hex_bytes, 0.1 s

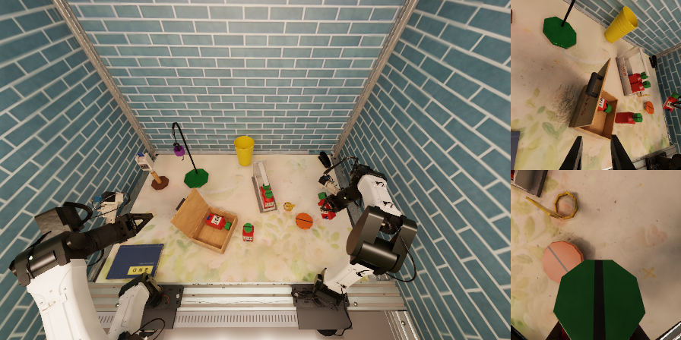R 316 682 370, -33 93 15, 79 19 58, 46. L -345 531 241, 42 57 71, 81 -58 -1, 26. Camera 801, 1 77 64, 100 -1 0

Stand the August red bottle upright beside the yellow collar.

85F81886183E8B979BA33800800800800800800B9B
